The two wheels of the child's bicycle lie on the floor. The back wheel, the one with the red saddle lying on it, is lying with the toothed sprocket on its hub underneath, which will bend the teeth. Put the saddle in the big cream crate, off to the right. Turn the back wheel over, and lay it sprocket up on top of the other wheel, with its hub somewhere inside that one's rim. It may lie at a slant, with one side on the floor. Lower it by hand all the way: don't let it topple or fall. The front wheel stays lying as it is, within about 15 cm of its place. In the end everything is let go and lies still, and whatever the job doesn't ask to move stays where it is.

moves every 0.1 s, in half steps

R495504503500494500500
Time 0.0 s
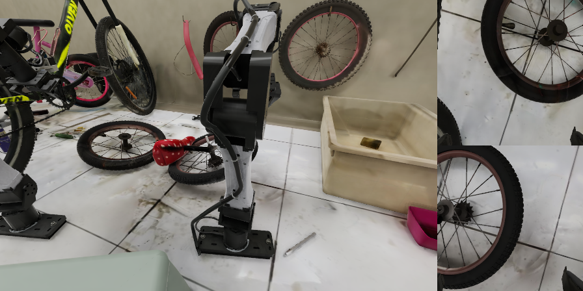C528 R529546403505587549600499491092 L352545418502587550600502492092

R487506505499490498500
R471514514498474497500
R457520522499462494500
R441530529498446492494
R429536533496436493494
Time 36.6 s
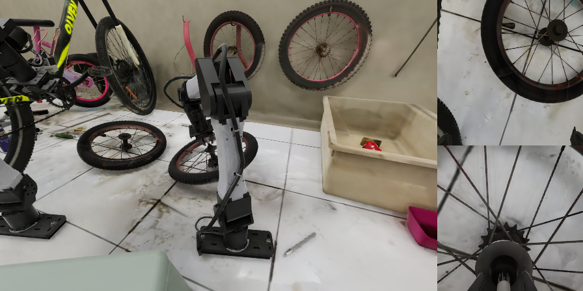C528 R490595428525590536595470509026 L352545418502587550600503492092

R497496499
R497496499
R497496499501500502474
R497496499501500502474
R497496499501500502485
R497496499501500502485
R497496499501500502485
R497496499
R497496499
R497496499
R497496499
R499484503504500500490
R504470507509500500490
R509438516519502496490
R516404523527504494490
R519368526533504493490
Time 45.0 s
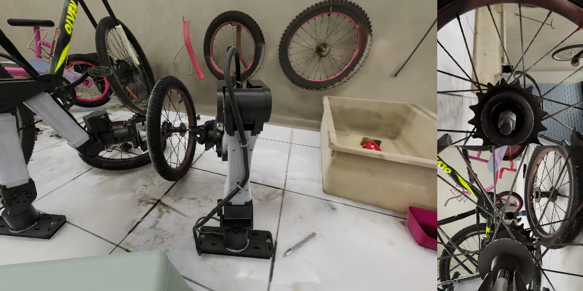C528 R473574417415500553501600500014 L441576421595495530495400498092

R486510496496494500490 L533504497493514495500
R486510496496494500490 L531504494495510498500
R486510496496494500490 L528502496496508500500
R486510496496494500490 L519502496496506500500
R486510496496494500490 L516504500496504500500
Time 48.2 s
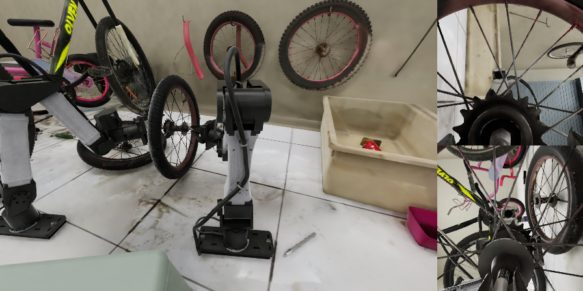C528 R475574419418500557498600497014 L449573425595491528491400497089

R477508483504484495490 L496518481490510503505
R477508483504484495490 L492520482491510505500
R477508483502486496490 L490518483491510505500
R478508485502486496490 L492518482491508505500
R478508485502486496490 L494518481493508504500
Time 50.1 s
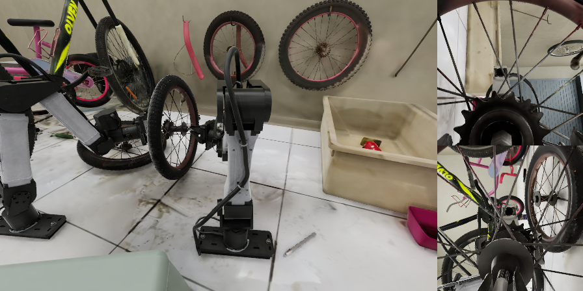C528 R474574419417500556499600498014 L448574425596491526491400498091

R481508488501488497490 L496516484493504504500
R481508488501488497490 L494516485493504504500
R481508488501488497490 L493516488493504504500
R482508489499490498490 L493516488493504504500
R482508489499490498490 L495516487493504504500
R482508489499490498490 L495516487493504504500
R482508489499490498490 L495518491493502504500
R482508489499490498490 L498522497493500504500
R482508489499490498490 L499524498491498505500
R482508489499490498490 L499524498493498504500
R482508489499490498490 L498522497493500504500
R482508489499490498490 L498520497491500505500
R482508489499490498490 L498518497491500505500
R482508489499490498490 L498516497493500504500
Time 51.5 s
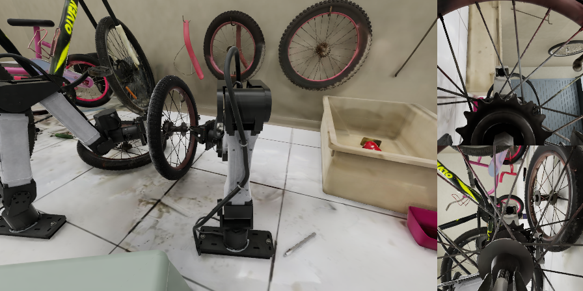C528 R474574418416500555500600499014 L448574425596492526492400499092

R482508489499490498490 L498514497493500504500
R484508493497492499490 L498510497
R485510495496494500490 L498510497
R486508496494494501490 L498508497
R486510496494494501490 L498508497
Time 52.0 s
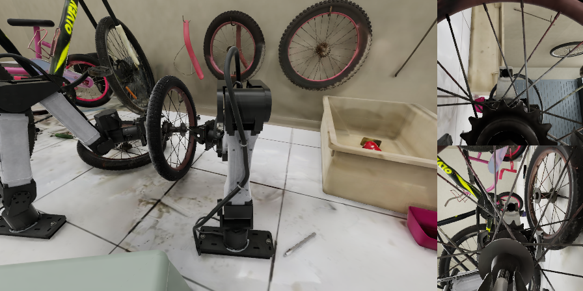C528 R473574418416500554501600501014 L448575425596493526493400500092

R486508496494494501490 L498506497
R486508496494494501490 L498506497
R486508496494494501490 L498506497
R486508496494494501490 L498506497
R486508496494494501490 L498506497
R486508496494494501490 L498506497
R486508496494494501490 L498506497
R486508496494494501490 L498504497
R486508496494494501490 L498504497
R486508496494494501490 L498502497
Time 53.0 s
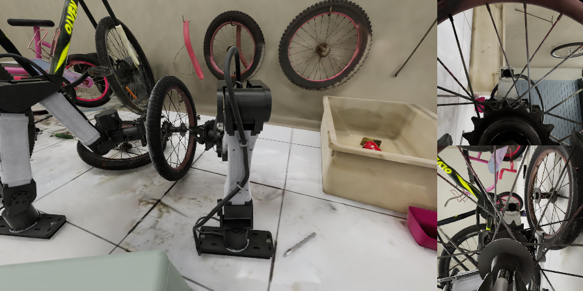C528 R473574418416500554501600501014 L448576425596494526493400501092

R486508496494494501490 L498502497
R486508496494494501490 L498502497
R486508496494494501490 L498502497
R486508496494494501490 L498502497
R486508496494494501490 L498502497
R486508496494494501490
R486508496494494501490
R486508496494494501490
R486510496494494501490 L499496498
R486508496494494501490 L499496498
R486508496494494501490 L500496500
R486508496494494501490 L500494500
R486508496494494501490 L500494500
R486508496494494501490 L503494498
R486510496494494501490 L507494496
R486508496494494501490 L512494493
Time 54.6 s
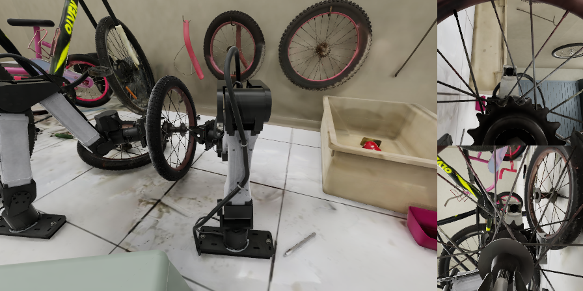C528 R473574418415500553501600501014 L448577424596495526494400502092

R486508496494494501490 L514494492
R486510496494494501490 L512494493
R486508496494494501490 L510492497
R487510498494494501490 L508492498
R487508498494496501490 L505492502
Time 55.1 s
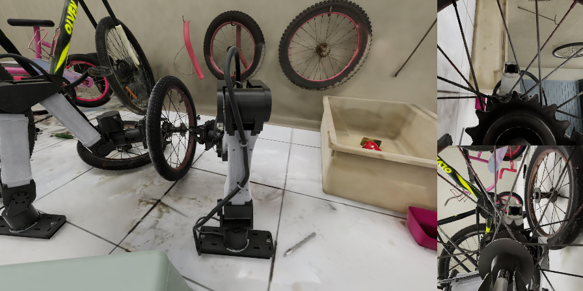C528 R473574418415500553501600501014 L451577422596495526494400503092

R487508498494496501490 L504490502
R487508498494496501490 L499490503
R486508496494494501490 L498492504
R486510496494494501490 L498492504
R486510496494494501490 L498492504
R487510498494496501490 L498492504
R487510498494496501490 L498492501
R487508498494496501490 L498492501
R486510496494494501490 L500492500
R486508496494494501490 L500492500
R486510496494494501490 L500492500
R487508498494496501490 L498492501
R487508498494496501490 L498492501
R487508498494496501490 L500492500
R488510495494494501490 L500492500
R488508495494494501490 L500492500
R487510498492494502490 L500492500
R487510498492496502490 L500492500
R487508498492496502490 L500492500
R487508498492496502490 L500492500
R487510498492494502490 L500492500
R486508496494494501490 L500492500
R489508497492496502490 L500494500
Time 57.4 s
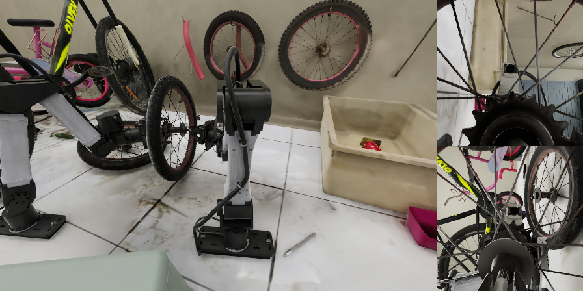C528 R473574418415500553501600502014 L451577422596495526494400503092

R489510497492496502490 L500496500
R487508498492496502490
R487508498492496502490
R489508497492496502490 L500498500502500499460
R489508497492494502490 L501498502502500499460
R486508496492494502490 L500502500500500500460
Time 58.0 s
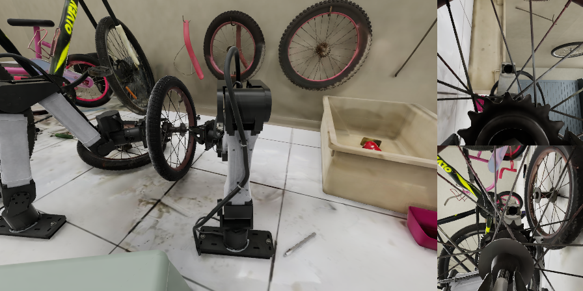C528 R473574417415500553501600502014 L451576422596494526493400502081

R487508498492496502490 L500502500500500500460
R489508497492496502490 L500502500500500500460
R489508497492496502490
R487508498492496502490
R489508497492496502490
R489508497492496502490
R489508497492496502490
R489510497492496502490
R487508498492496502490
R487508498492496502490
R489508497492496502538
R488508495492494502538
R489508497494496501525
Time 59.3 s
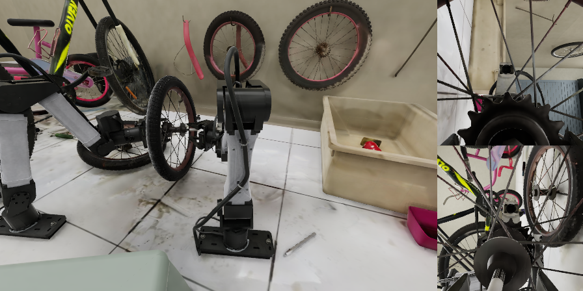C528 R472575417415501552501600500050 L451576422596494526493400502081

R496502500
hold
hold
hold
hold
R509498500
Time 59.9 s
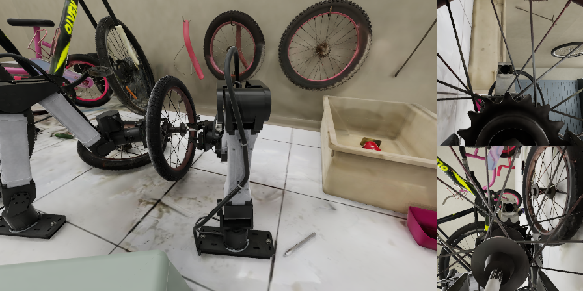C528 R472576417414502552501600499051 L451576422596494526493400502081

R520496498
R546494492 L501488502502498499490
R569490488 L501474502504498495490
R580484480503498498500 L498438501510498490490
R577476470504496495500 L498404501515498482490
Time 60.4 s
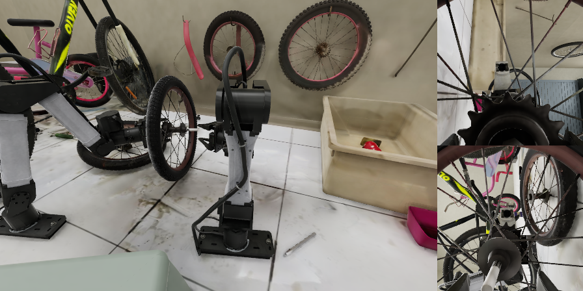C528 R483577417416504554500600493051 L451576422596494526493400501081

R565464461512498484500 L496368500521498476490
R554452458521502472500 L496330500527498471490
R547428462538504458500 L492298498530498472490
R548416471550506446500 L492266493533498470490
R548418475555508439500 L490254487540500477490
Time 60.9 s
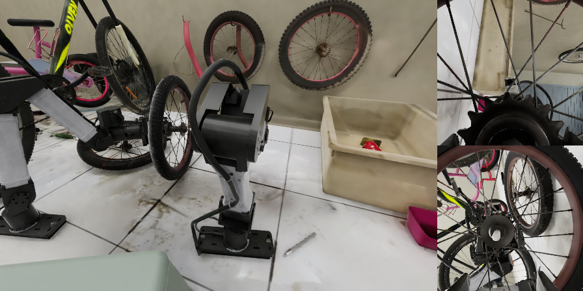C528 R493574408419518556508598480051 L451575422596501528499400506081

R551424480556510436500 L492244482550502483490
R555430483550514435500 L494238478559504490490
R557436484544514436500 L497234474568508494490
R555440483538514437500 L502228471572508494490
R555444483533514440500 L507220471577510493490
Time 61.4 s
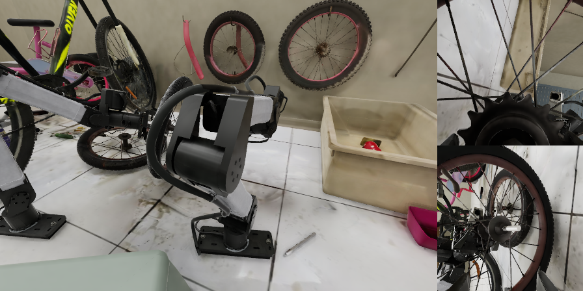C528 R501564401432532566536593492051 L450573422593528526526404510081

R544452489529512449500 L509222472577510493490
R537460493525510458500 L513222470575512494490
R524472498518506471500 L515222471573514491490
R516476500514504480500 L519224473570512490490
R512478500511502487500 L521236481567512488490
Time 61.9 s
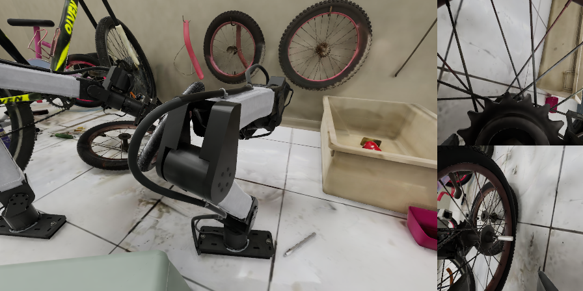C528 R506560399443539572554584497051 L450565420578556528559419496081

R510476501510502490500 L523256487562510488490
R508476502509502492500 L515286498556506493490
R508476502509502492500 L507318508550502499490
R507476501509502492500 L488344519545500502490
R507476501509502492500 L472356532544498505490
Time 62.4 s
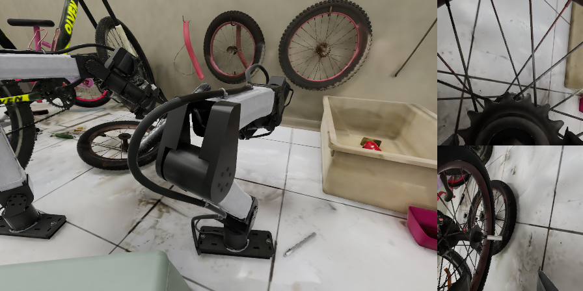C528 R506561399443539572555584497051 L449559419563570533577438483081

R507476501510500494500 L456356541546498504490
R507476501510500494500 L445350549549498502490
R507476501510500494500 L432348559550498504490
R505474502509500495500 L422350565551496505490
R505474502509500495500 L418358567551496508490
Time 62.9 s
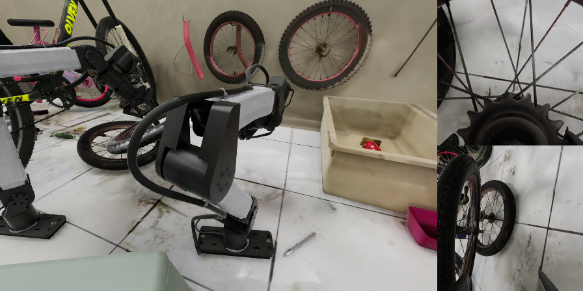C528 R507561399444540572555583497051 L434561427543582539590462479081

R505474502509500495500 L416368566550496511490
R505476502509500495500 L415376562547498515490
R505478502509502495500 L414380563547498517490
R506478503509502495500 L415382562549496521490
R505478502509502495500 L415384562550496522490
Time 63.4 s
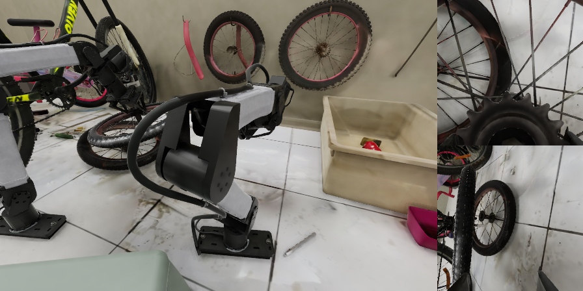C528 R506560398444540572555583497051 L416562437523586545596486477081

R505478502509502495500 L419390560549494525490
R505478502509502495500 L420396557549492530490
R505478502509502495500 L428404552548490532490
R505478502509502495500 L433410547549488534490
R506480503507502496500 L442420540547486533490
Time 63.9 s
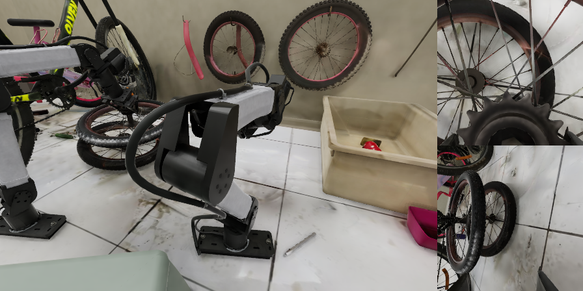C528 R507559399444539573556583499051 L405563444504584554596511475081

R504484502 L446430535545484534490
R503492501 L454448528539484528490
R501494502 L465462527537484520490
R501494502 L474466524535488513490
R501494502 L478464522534488508490
